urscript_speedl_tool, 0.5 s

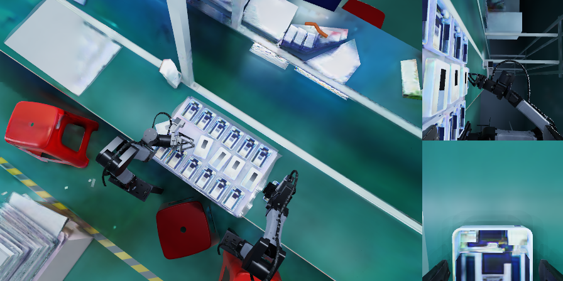R 324 1316 55, 24 90 35, 82 0 -57, 81. L -83 1193 261, 100 1 -8, 1 -100 1, 93. Camera 1317, 0 97 22, 100 0 0

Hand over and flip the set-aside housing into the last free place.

speedl(in_tool([-0.007, 0.000, 0.013, -0.01, -0.04, 0.00]), a=5) # right
rq_move(32) # right
speedl(in_tool([0.000, 0.000, 0.000, 0.00, 0.00, 0.00]), a=5) # left
rq_move(0) # left
